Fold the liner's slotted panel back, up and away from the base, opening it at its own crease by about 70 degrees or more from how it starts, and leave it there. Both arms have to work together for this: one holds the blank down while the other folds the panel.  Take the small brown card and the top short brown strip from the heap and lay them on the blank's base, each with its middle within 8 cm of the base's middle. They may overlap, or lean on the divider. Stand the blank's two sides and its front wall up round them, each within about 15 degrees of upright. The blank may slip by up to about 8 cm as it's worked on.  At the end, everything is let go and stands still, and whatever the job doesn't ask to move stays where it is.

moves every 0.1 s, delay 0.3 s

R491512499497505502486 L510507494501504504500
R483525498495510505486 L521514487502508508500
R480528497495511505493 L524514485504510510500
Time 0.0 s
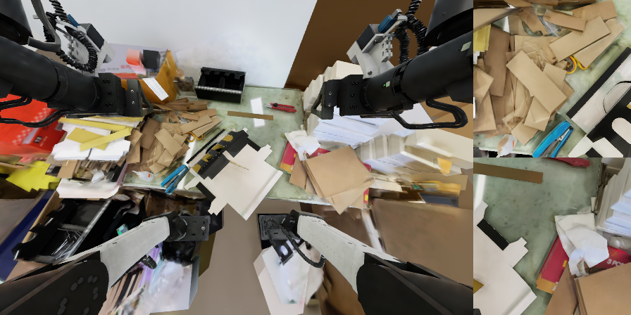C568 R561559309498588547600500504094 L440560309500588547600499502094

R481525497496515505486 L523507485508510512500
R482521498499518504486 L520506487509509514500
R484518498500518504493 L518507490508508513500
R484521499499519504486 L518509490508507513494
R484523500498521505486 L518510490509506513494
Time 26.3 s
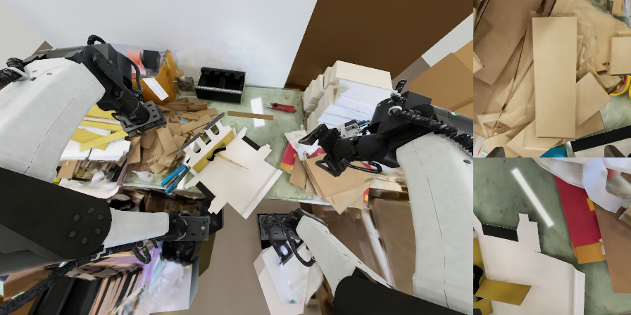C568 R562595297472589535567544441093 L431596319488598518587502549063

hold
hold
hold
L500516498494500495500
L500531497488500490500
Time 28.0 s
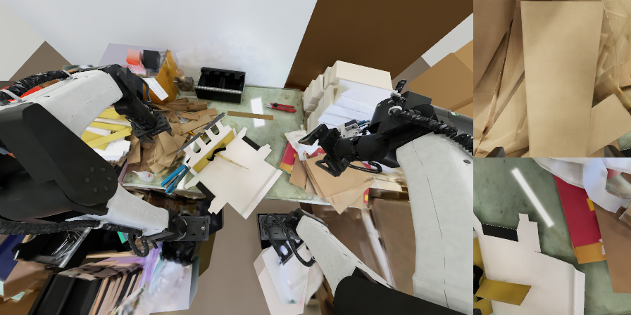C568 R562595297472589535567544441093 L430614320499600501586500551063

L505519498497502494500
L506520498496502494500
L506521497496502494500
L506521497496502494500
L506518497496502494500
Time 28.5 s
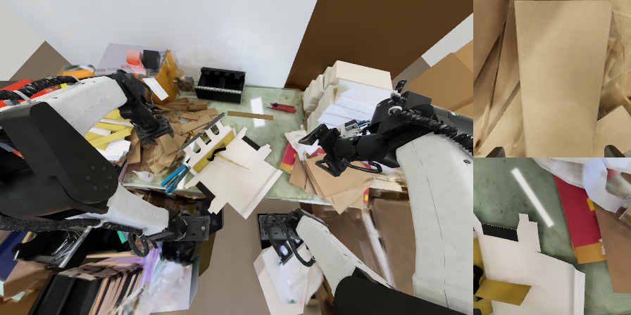C568 R562595297472589535567544441093 L430617320499600502586500551063

L506515498497502494500
L506513497497502494500
L506512496496502494500
L506511496496502494500
L506510496496502494500
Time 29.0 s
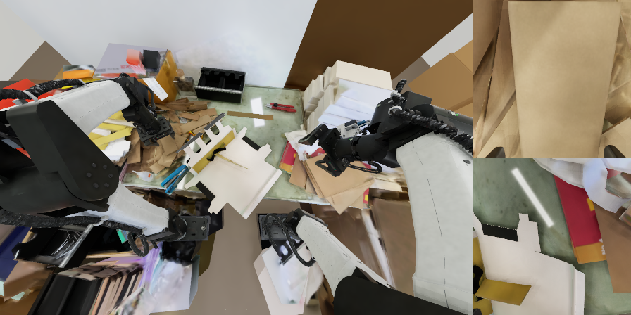C568 R562595297472589535567544441093 L430620320499600502586500551063

L505509496496501495500
L504505497497501496500
L502502497
L502501497
L502501498
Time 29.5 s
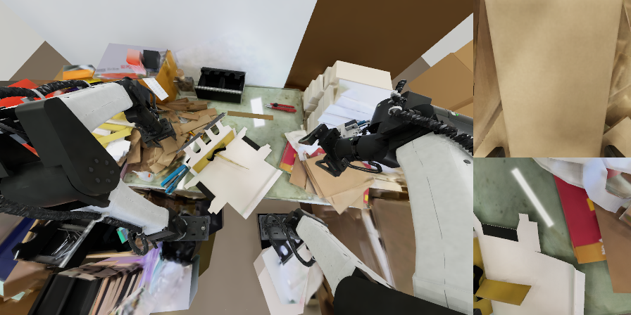C568 R562595297472589535567544441093 L431623320503600500587498550063

L502501498499500498495
L502501498499500498495
L502501498499500498490
L503501498499500499490
L502501498499500499490
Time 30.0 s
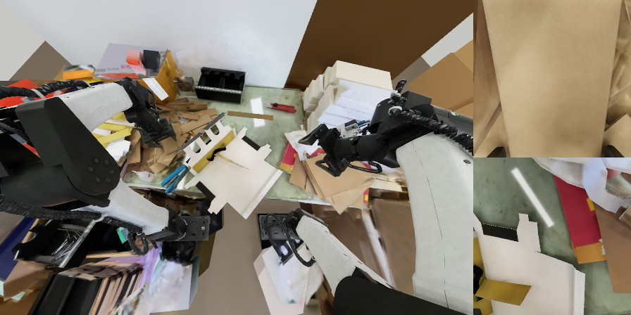C568 R562595297472589535567544441093 L431623320503600500587497549059

L501500498499500500490
L500500498499500500490
L500500498499500500490
L500500498499500501495
L500500498499500501495
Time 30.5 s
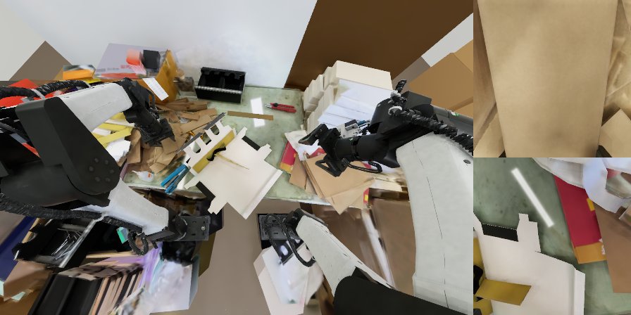C568 R562595297472589535567544441093 L431623320505600500587496549049

L500500498499500500495
L500500498499500500505
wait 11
L500491498
L499482498
L498474500
L496468506503500502500
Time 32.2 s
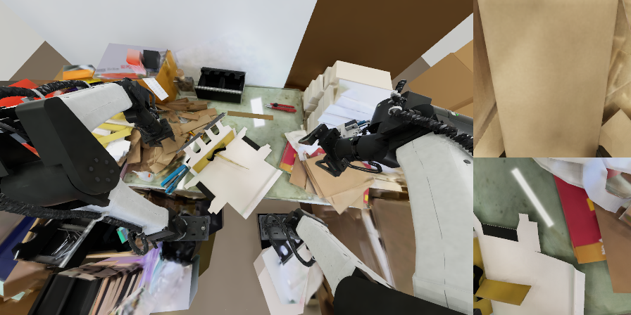C568 R562595297472589535567544441093 L431623319505600499587496549049

L495460510505509502500
L495455511507517502500
L496451510508523502500
L497451507507526502500
L497450505507528502500
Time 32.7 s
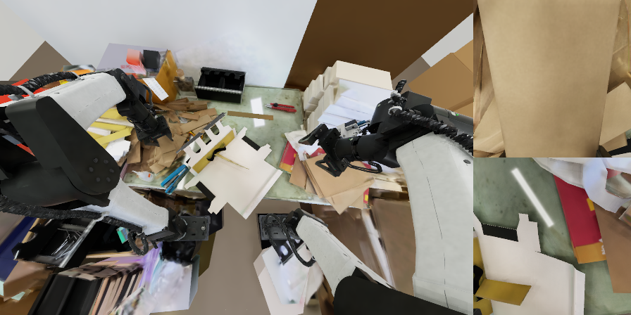C568 R562595297472589535567544441093 L432613318507600493590497544049

L498449505507530502500
L501453503509530503500
L504458500511529504500
L509464497513528505500
L513461497516529506500
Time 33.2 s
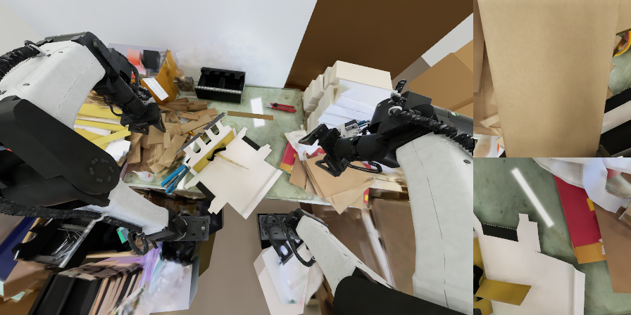C568 R562595297472589535567544441093 L431598319506600494599495514049

L518461496517530506500
L520466493516530506500
L522474491513529506500
L524478490513529506500
L524480491513529506500
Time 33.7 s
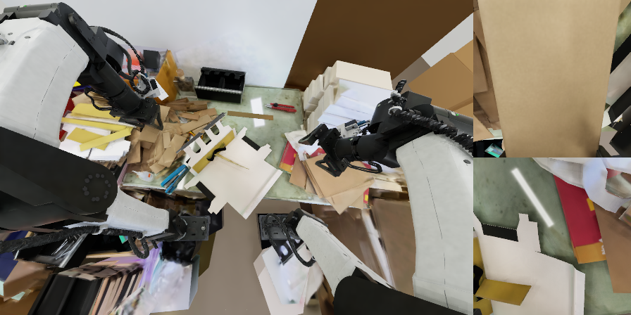C568 R562595297472589535567544441093 L437588315504600502598497479049

L524480491513528506500
L523482492513528506500
L523485492512528505500
L523488492511528505500
L523489492511528504500
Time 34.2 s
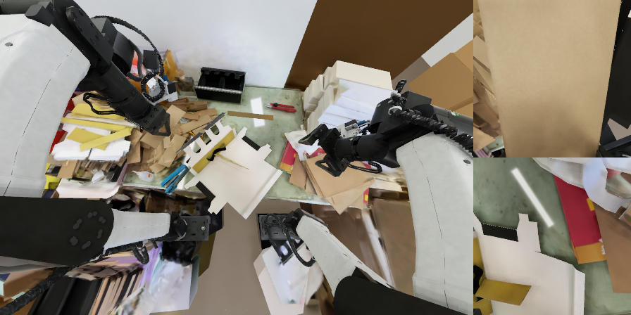C568 R562595297472589535567544441093 L448583308503600506584501446049

L524490492511528504500
L524491491511528504500
L524492492511528503500
L524493492510528503500
L523495493510528503500
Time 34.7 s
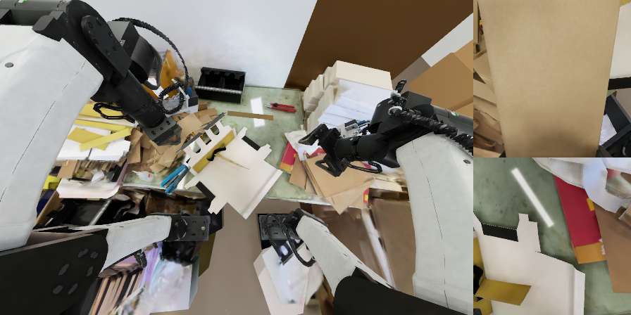C568 R562595297472589535567544441093 L459582301503600507560504420049

L524497492509528502500
L524501491507527502500
L525504492506527502500
L525508492504526502500
L525511493502526502500
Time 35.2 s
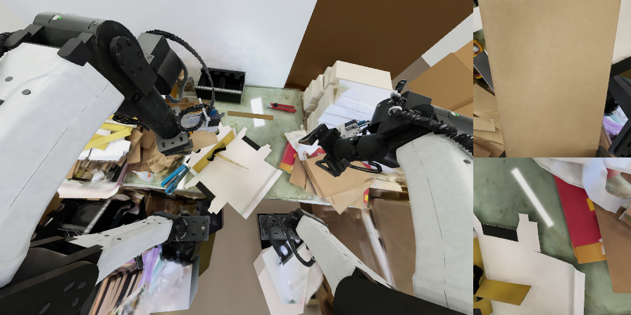C568 R562595297472589535567544441093 L469584295504600505527504404049

L523514495502525502500
L522518497501525502500
L520525500503526502500
L519528504506527500500
L516531508509528497500
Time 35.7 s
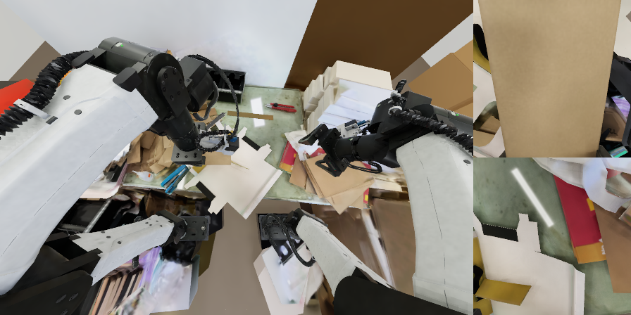C568 R562595297472589535567544441093 L477588288501600498496498400049

L514533513511528495500
L512532517512527494500
L512527519513525493500
L512520521514522493500
L512511521513516493500
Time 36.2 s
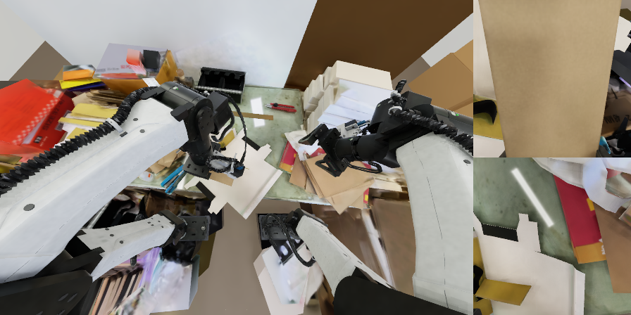C568 R562595297472589535567544441093 L480602283495599490465489407049

L512508520513514494500
L511507518512512494500
L509509515511511495500
L508508515510510495500
L509507516510510495500
